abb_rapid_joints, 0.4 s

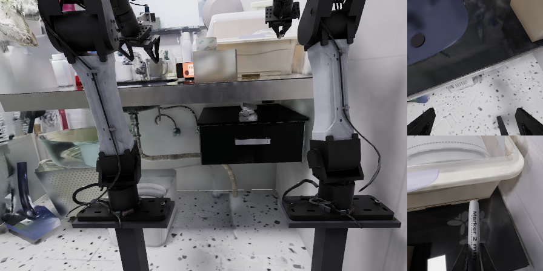R joints 8 103 142 -78 17 12, 421 -219 891, 78 -18 -60, -22 -98 2, 14. L joints 9 77 108 -83 11 28, 290 242 828, 62 -9 -78, -33 -93 -16, 94. Camera -406 6 760, 96 8 -27, 7 -100 -6
T_ROB_R: MoveAbsJ [8.0,103.2,141.9,-77.7,16.8,11.8], vmax, fine, tool0;
T_ROB_R: g_MoveTo 14.0;
T_ROB_L: MoveAbsJ [8.9,77.1,107.8,-83.1,10.6,27.8], vmax, fine, tool0;
T_ROB_L: g_MoveTo 94.3;

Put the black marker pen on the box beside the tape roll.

T_ROB_R: MoveAbsJ [17.9,101.6,136.7,-73.0,21.9,15.3], vmax, fine, tool0;
T_ROB_R: g_MoveTo 0.0;
T_ROB_L: g_MoveTo 94.6;
